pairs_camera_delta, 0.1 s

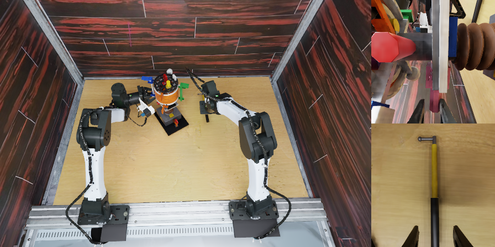R 112 -76 1060, -7 3 100, 99 -7 7, 40. L -136 -149 1004, 95 -26 17, -2 49 87, 21. Camera 936, 1 -50 -86

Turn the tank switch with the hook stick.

R: position x=+0 y=+0 z=+0 rotation rx=+0.1 ry=+0.0 rz=+0.0 grip=+1 | L: position x=-17 y=+0 z=+0 rotation rx=+0.3 ry=-0.6 rz=-1.1 grip=-1
